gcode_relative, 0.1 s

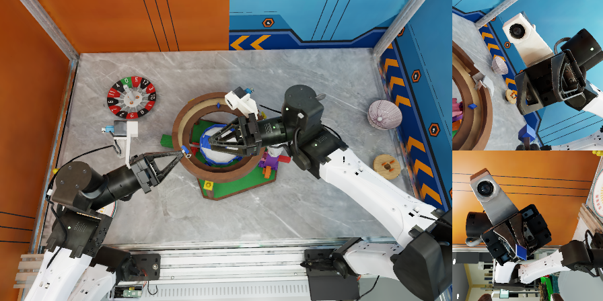R 249 35 315, -18 98 -7, 8 -6 -99, 38. L 226 117 312, 46 -88 -4, -46 -28 84, 3. Camera 33 21 837, 36 -1 -93, -3 -100 0

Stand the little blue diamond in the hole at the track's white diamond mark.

T1 G91 G1 X-1.3 Y4.6 Z0.5 A0.0 B0.0 C0.0 S37.4
T2 G91 G1 X-0.4 Y0.1 Z0.5 A0.0 B-0.1 C0.1 S0.0
